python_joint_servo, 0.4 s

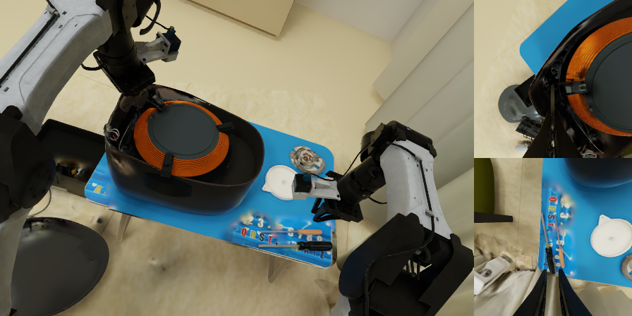R joints -13 120 110 -89 -9 -110, 363 -284 132, -11 19 -98, 99 12 -9, 19. L joints -6 125 137 -84 4 31, 471 167 217, 30 -10 -95, -60 -79 -11, 5. Camera 2 1 700, 61 -11 -78, 16 -95 26
right.servo_j([-0.227, 2.090, 1.922, -1.556, -0.159, -1.917])
right.gripper.move(0.019)
left.servo_j([-0.109, 2.185, 2.393, -1.462, 0.068, 0.538])
left.gripper.move(0.005)

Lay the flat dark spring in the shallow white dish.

left.servo_j([-0.091, 2.122, 2.485, -1.489, 0.158, 0.552])
left.gripper.move(0.000)
